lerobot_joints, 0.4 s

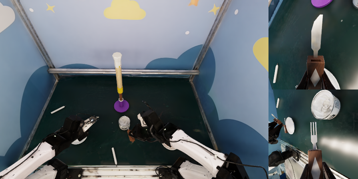R joints 42 62 39 -27 -22 53, 175 -61 143, 19 68 -71, 1 -72 -69, 23. L joints -27 49 25 -21 -10 33, 244 211 103, 68 -15 -72, -64 -59 -49, 24. Camera -125 -53 885, 64 -2 -77, -1 -100 2
{"right_j1.pos": 41.9, "right_j2.pos": 61.9, "right_j3.pos": 39.1, "right_j4.pos": -27.0, "right_j5.pos": -22.2, "right_j6.pos": 53.3, "right_grip.pos": 24, "left_j1.pos": -26.6, "left_j2.pos": 49.5, "left_j3.pos": 24.5, "left_j4.pos": -21.4, "left_j5.pos": -10.2, "left_j6.pos": 33.0, "left_grip.pos": 24}

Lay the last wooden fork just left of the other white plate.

{"right_j1.pos": 43.9, "right_j2.pos": 57.3, "right_j3.pos": 35.9, "right_j4.pos": -37.1, "right_j5.pos": -4.6, "right_j6.pos": 47.8, "right_grip.pos": 13, "left_j1.pos": -33.1, "left_j2.pos": 60.4, "left_j3.pos": 34.2, "left_j4.pos": -37.4, "left_j5.pos": -15.4, "left_j6.pos": 5.8, "left_grip.pos": 14}
